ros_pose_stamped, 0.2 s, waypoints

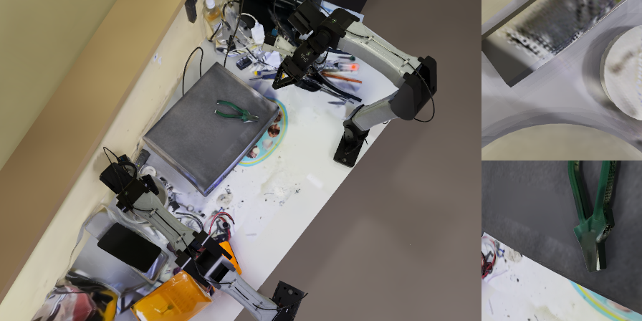R 277 -274 236, 41 60 -69, 5 -77 -64, 42. L 538 142 51, 27 -21 -94, -60 -80 1, 17. Camera 142 246 1198, 13 -27 -96, -90 -43 -1
right_pose: {position: {x: 0.2771, y: -0.2744, z: 0.2361}, orientation: {x: -0.917, y: 0.050, z: -0.204, w: 0.339}}
right_gripper: {position: 0.0420}
left_pose: {position: {x: 0.5375, y: 0.1418, z: 0.0506}, orientation: {x: 0.935, y: -0.310, z: 0.165, w: 0.058}}
left_gripper: {position: 0.0171}

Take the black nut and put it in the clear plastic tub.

right_pose: {position: {x: 0.2766, y: -0.2758, z: 0.2399}, orientation: {x: -0.917, y: 0.050, z: -0.204, w: 0.340}}
right_gripper: {position: 0.0425}
left_pose: {position: {x: 0.5295, y: 0.1504, z: 0.0348}, orientation: {x: 0.943, y: -0.294, z: 0.145, w: 0.052}}
left_gripper: {position: 0.0133}
